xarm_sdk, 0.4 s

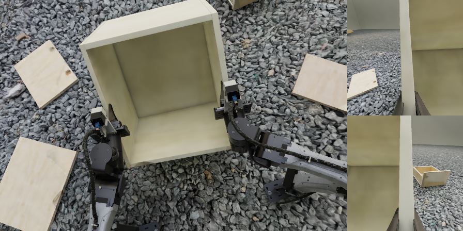R 314 -155 403, 99 -13 -5, -13 -99 2, 15. L 370 195 390, 99 -12 -6, -12 -99 -1, 14. Camera -7 -4 1191, 34 2 -94, -30 -95 -13
right.set_servo_cartesian([313.6, -154.8, 402.8, 155.5, -86.7, 16.8])
right.set_gripper_position(139)
left.set_servo_cartesian([370.3, 195.3, 390.1, -172.8, -86.6, -14.0])
left.set_gripper_position(124)

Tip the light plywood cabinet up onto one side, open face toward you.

right.set_servo_cartesian([315.4, -103.0, 449.8, 79.1, -88.7, 102.1])
right.set_gripper_position(0)
left.set_servo_cartesian([354.4, 251.0, 376.8, -219.1, -82.9, 41.6])
left.set_gripper_position(0)
